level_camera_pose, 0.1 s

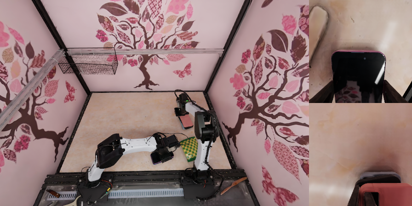R 206 855 590, -7 93 35, 98 0 18, 6. L 72 866 272, 21 98 8, 34 0 -94, 70. Camera 893, 0 77 64, 100 0 0
R552714398493593535598500518006 L518716318521598508534500406070

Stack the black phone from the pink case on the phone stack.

R551713398494593536598500518000 L517717317518598506533500406058
